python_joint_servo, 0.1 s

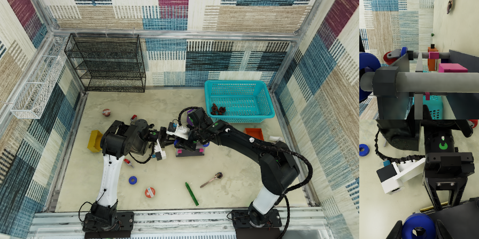R joints 39 97 71 -29 -23 -32, 295 17 141, 15 64 -75, 98 -22 2, 37. L joints -19 135 57 80 82 90, 342 16 81, -18 -98 0, 1 -1 -100, 6. Camera -168 33 982, 57 -3 -82, -2 -100 1
right.servo_j([0.677, 1.688, 1.238, -0.504, -0.407, -0.559])
right.gripper.move(0.037)
left.servo_j([-0.324, 2.362, 1.002, 1.394, 1.435, 1.566])
left.gripper.move(0.006)

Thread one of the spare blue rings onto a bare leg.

right.servo_j([0.674, 1.694, 1.236, -0.493, -0.409, -0.563])
right.gripper.move(0.030)
left.gripper.move(0.000)
